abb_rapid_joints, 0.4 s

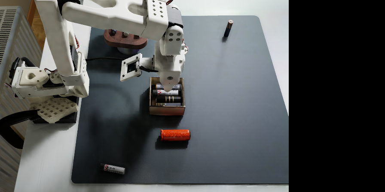R joints -3 5 19 67 89, 194 19 42, 2 2 -100, -2 -100 -2, 0. Camera 150 -281 476, 0 52 -85, 100 -1 0
MoveAbsJ [-2.6,4.5,19.2,67.2,89.1], vmax, fine, tool0;
g_MoveTo 0.0;

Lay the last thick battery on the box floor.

MoveAbsJ [-2.6,5.7,20.8,64.7,88.8], vmax, fine, tool0;
